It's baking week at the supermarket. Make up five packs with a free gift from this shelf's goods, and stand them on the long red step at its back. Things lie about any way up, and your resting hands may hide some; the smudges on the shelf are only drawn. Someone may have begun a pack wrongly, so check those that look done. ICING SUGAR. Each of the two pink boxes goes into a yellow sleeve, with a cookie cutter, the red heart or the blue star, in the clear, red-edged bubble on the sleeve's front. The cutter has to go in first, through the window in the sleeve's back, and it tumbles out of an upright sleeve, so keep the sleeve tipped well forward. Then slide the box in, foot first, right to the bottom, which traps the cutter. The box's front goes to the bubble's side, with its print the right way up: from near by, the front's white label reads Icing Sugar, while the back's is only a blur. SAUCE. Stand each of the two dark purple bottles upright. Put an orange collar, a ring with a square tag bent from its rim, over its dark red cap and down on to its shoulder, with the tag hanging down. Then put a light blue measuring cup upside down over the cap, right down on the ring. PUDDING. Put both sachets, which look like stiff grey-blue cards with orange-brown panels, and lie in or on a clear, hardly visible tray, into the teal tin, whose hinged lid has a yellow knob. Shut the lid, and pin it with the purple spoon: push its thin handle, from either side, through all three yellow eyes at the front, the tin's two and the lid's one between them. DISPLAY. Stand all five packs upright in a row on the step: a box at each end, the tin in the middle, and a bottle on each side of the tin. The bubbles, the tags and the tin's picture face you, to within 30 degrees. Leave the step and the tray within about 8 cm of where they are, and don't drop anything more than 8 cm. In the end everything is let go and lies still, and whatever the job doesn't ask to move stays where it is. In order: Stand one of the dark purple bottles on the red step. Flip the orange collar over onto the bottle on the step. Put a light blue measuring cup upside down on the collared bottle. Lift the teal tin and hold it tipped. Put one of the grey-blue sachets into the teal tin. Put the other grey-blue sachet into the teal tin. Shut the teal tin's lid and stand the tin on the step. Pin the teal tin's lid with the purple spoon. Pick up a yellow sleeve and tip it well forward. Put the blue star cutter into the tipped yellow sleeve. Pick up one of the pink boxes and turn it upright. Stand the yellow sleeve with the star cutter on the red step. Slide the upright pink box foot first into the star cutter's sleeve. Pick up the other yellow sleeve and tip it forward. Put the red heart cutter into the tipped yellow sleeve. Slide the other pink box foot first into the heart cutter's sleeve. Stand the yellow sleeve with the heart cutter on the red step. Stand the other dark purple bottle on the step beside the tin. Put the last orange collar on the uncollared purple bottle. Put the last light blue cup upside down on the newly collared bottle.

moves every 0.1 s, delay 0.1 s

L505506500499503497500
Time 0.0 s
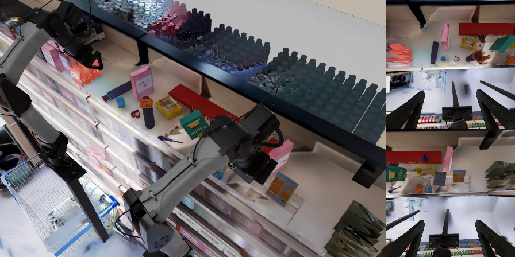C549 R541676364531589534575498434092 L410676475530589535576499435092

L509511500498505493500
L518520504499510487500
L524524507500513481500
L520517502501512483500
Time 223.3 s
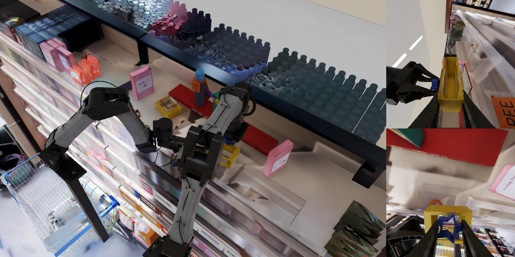C549 R534723422503599511586503450042 L518732414595503470493599487036

R493480491502503498490
R494488489501502498490
R493493491500502499490
R495492494
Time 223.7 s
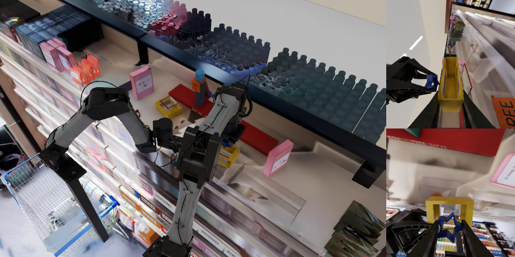C549 R531723418501600507585502448042 L518732414595503470493599487036

R498490499503501497490
R500489502505501497490
R501489503505500496490
R501490502505500496490
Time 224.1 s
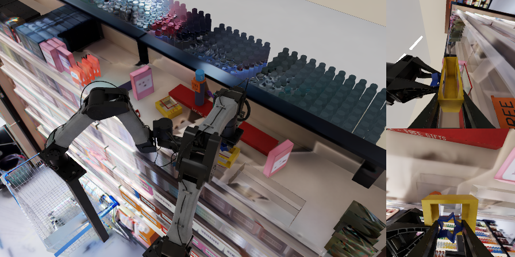C549 R530726417501600507585502447042 L518732414595503470493599487036

R501490503505500497490
R502488503505500497490
R502485503505500497490
R502483503505500497490
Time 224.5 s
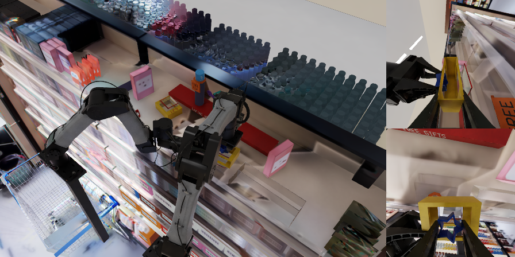C549 R530728417502600507585502447042 L518732414595503470493599487036

R502482503505500497490
R502481504505500497490
R502482504505500497490
R502484504504500497490
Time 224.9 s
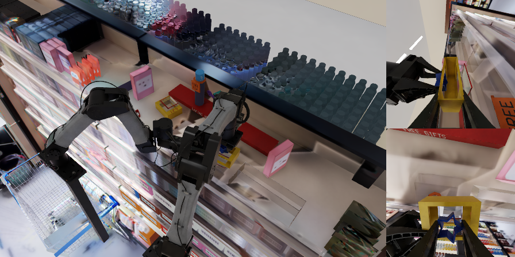C549 R530726417502600508585502447042 L518732414595503470493599487036

R502489503503500498490
R502494503
R501496503
R501497503
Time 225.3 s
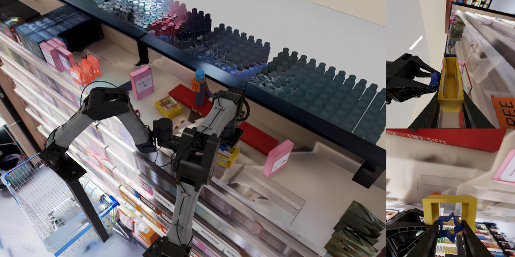C549 R530724417504599510585502447042 L518732414595503470493599487036

R501497503
R501498502
hold
hold
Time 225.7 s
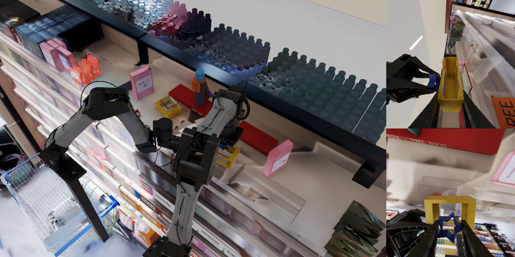C549 R531723418504599512585502447042 L518732414595503470493599487036

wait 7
R500502499
R500503499
R500507498499501500490
R499511497498501500490
R498515496497501500490
R497520494496501500490
R496523492495501501490
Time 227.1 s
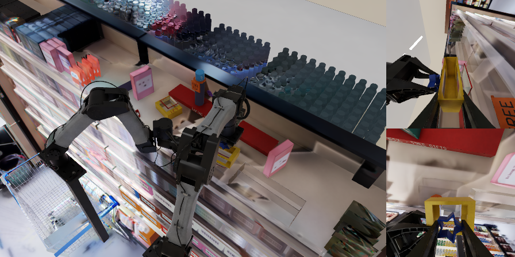C549 R531725418506599512585501447042 L518732414595503470493599487036

R496524491495501501490
R496525492495501501490
R496525492496500501490
R496522493496500501490
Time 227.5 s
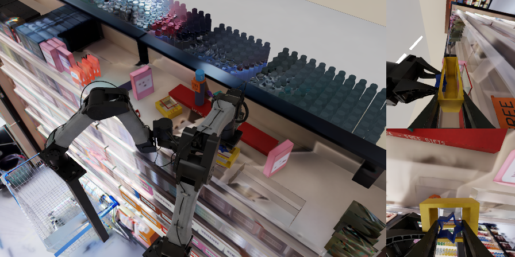C549 R530728418506599511585501447042 L518732414595503470493599487036

R496521492496500501490
R497520493497500501490
R497521492497500501490
R497518492497500501490
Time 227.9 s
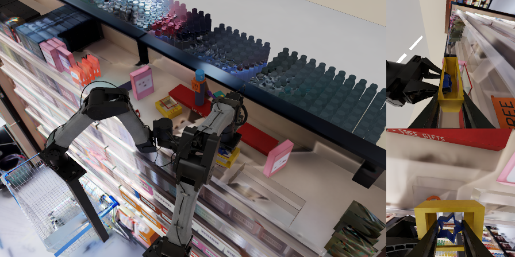C549 R530732417506599510585501447042 L518732414595503470493599487036

R497516493497500501490
R497515494
R497514494
R497513494497500501490
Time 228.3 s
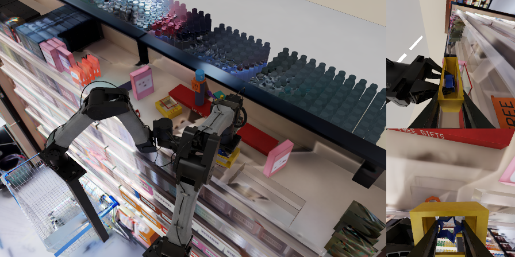C549 R530733417506599510585501447042 L518732414595503470493599487036

R497511494497500501490
R497511494497500501490
R497511494497500501490
R497511494497500501490
R498510495
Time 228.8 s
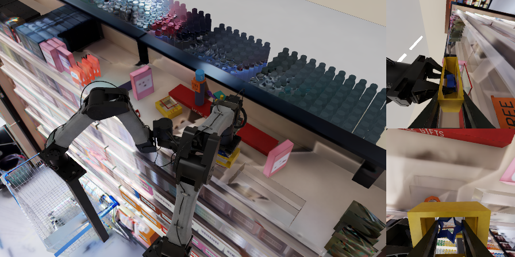C549 R530734416505599509585500447042 L518732414595503470493599487036

R499507497
R500505498
R500504499
R500503499
